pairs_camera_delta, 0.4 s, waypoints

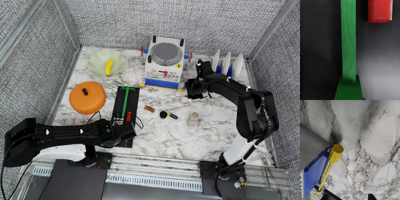R 192 -44 947, -37 15 92, 20 98 -8, 40. L -153 188 863, 1 22 98, 100 8 -3, 20. Camera 871, 1 -51 -86

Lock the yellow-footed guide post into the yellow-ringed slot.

R: position x=-7 y=+10 z=-27 rotation rx=+6.2 ry=-5.9 rz=-22.0 grip=+1 | L: position x=+0 y=+0 z=+0 grip=-20
